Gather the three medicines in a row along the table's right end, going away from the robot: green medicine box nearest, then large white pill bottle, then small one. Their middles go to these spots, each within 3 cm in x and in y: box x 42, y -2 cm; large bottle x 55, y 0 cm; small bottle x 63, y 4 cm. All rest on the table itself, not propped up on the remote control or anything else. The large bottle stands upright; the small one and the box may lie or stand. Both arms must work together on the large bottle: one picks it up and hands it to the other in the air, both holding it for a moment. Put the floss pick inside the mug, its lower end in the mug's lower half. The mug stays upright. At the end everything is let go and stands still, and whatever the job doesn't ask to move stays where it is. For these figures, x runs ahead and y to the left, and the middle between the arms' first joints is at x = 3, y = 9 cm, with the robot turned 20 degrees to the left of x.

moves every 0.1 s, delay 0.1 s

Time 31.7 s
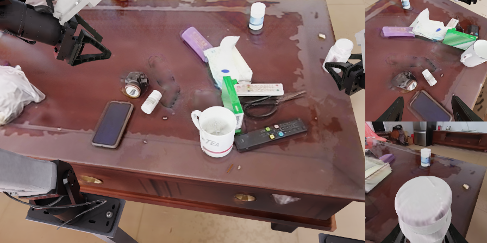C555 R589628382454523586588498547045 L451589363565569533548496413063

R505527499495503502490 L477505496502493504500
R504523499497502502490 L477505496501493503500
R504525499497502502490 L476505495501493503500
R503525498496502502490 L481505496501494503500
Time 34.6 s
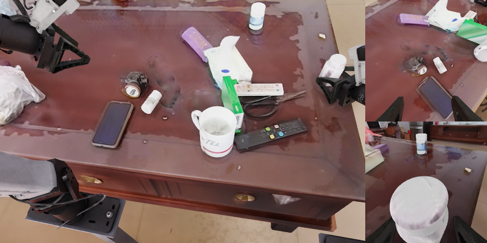C555 R591639382457526586589501545075 L440591362557571541559500419063

R498501498
R503491489
R508481479
R508463467499499500500
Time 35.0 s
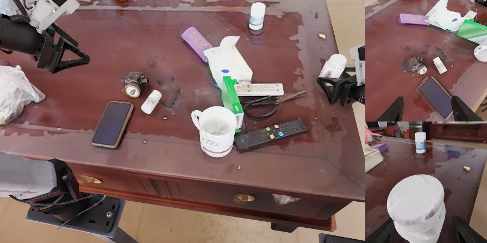C555 R592638381458527587590502543075 L440591362557571541559500419063

R502452460498498499500
R483444468495497496500
R469441479492498494500
R458448487488500491500
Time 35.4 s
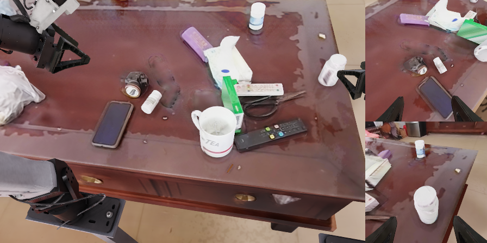C555 R594622370460535584591509540075 L440591362557571542559500419063

R454452496486501489500
R457462501485504487500
R460472502484506487500
R460485500482508489500
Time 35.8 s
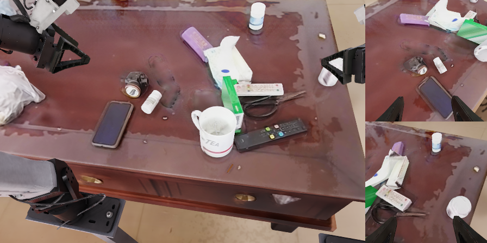C555 R576607365461556573591510540075 L440591362557571542559500419063

R460490500481509490500
R460494500481510490500
R459498501480510491500
R458506500479511491500
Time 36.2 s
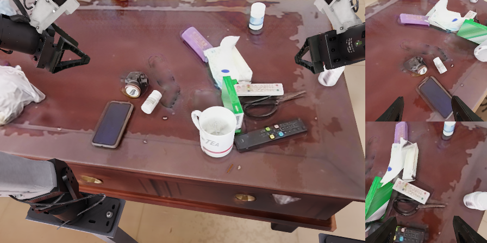C555 R559602360473578556594508534075 L440591362557571542559500419063

R457509500479511491500
R455509501479510491500
R453510501480510492500
R451513501480510493494
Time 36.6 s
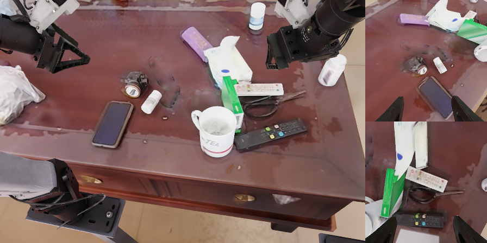C555 R544604357485593533596506526075 L440591362557571542559500419063

R449516499480510493494
R449525498479509493488
R449534498479509493491
R462539499483507494494
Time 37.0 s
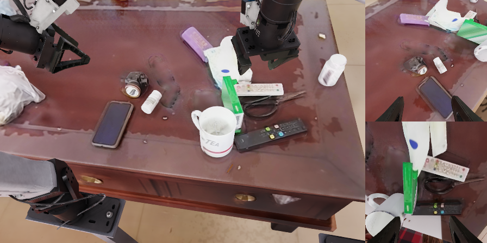C555 R529608355496599510598502518062 L440591362557571542559500419063

R473541499487505495500
R485528498492503497500
R489517499495501499500
R490511498
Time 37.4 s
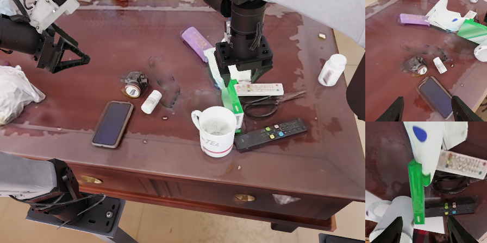C555 R525615355501600501599499513060 L440591362557571542559500419063

R490511498
R491513497497499500500
R491513497497499500500
R491513497497499500500
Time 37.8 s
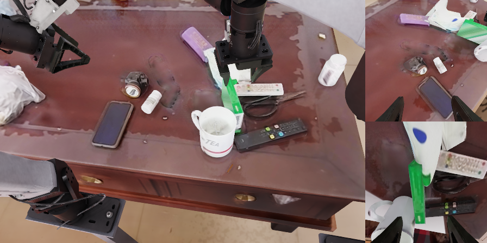C555 R525615356501600501599499512060 L440591362557571542559500419063

R491513497497498500500
R491513497497498500500
R491513497497498500500
R491513497497498500500
R491513497497498500500
R491513497497498500500
R492513497497498500500
R495510498
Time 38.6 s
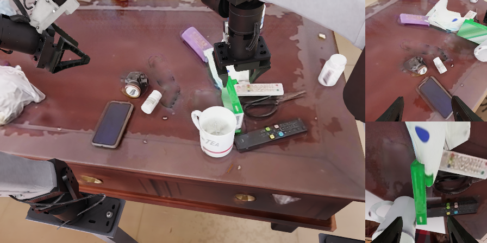C555 R523616355501600500599499513060 L440591362557571542559500419063

R498505499
R499503499
R499503500
R499503500
R499503500
R499503500
R500502500
R500502500
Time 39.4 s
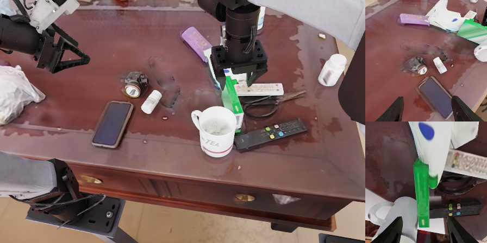C555 R523618355501600499599499513060 L440591362557571542559500419063

hold
hold
R499509499
R498518498
R500528493
